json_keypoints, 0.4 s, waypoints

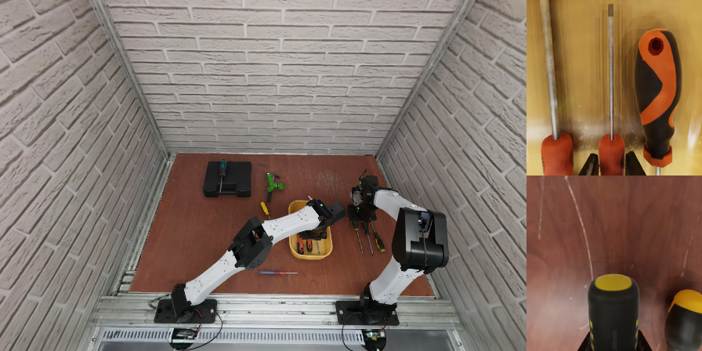R 340 -342 36, 16 -1 -99, -1 -100 1, 26. L 271 -141 26, 19 0 -98, -4 -100 0, 17. Camera -123 53 891, 63 0 -77, 1 -100 1
{"right": {"points": [321.0, -341.1, 154.3, 340.0, -319.2, 35.6, 339.6, -365.5, 36.0]}, "left": {"points": [248.7, -140.6, 143.9, 270.5, -159.5, 25.9, 271.9, -122.3, 26.1]}}

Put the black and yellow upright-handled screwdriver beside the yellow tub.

{"right": {"points": [317.3, -341.2, 140.9, 331.8, -311.9, 21.5, 331.7, -372.9, 22.1]}, "left": {"points": [245.7, -141.3, 164.3, 265.1, -166.8, 45.8, 267.3, -115.1, 46.3]}}
